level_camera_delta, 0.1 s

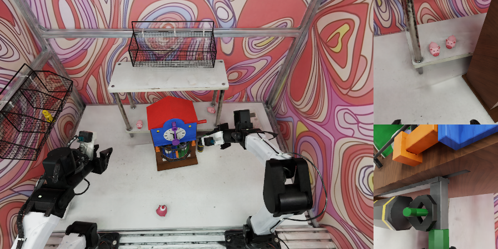R 96 718 515, -71 58 41, -15 -69 71, 14. L -312 617 382, 22 42 88, 97 0 -24, 50. Camera 873, 0 78 63, 100 1 0

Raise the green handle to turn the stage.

R499482499504500501486 L500500500500500500501
